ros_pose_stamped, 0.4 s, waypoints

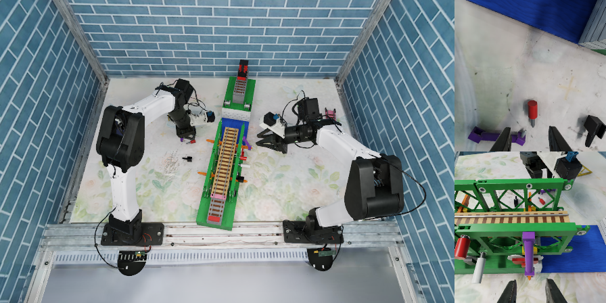R 288 -127 163, 16 84 -52, 98 -19 -2, 28. L 379 129 61, 5 -23 -97, -98 -17 -1, 36. Camera -171 13 890, 49 -3 -87, -1 -100 2
right_pose: {position: {x: 0.2876, y: -0.1265, z: 0.1626}, orientation: {x: -0.675, y: -0.550, z: -0.375, w: 0.319}}
right_gripper: {position: 0.0278}
left_pose: {position: {x: 0.3790, y: 0.1288, z: 0.0613}, orientation: {x: 0.760, y: -0.639, z: 0.093, w: 0.074}}
left_gripper: {position: 0.0358}

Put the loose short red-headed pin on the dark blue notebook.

right_pose: {position: {x: 0.2875, y: -0.1265, z: 0.1626}, orientation: {x: -0.675, y: -0.549, z: -0.375, w: 0.319}}
right_gripper: {position: 0.0283}
left_pose: {position: {x: 0.3779, y: 0.1269, z: 0.0371}, orientation: {x: 0.764, y: -0.635, z: 0.089, w: 0.065}}
left_gripper: {position: 0.0356}
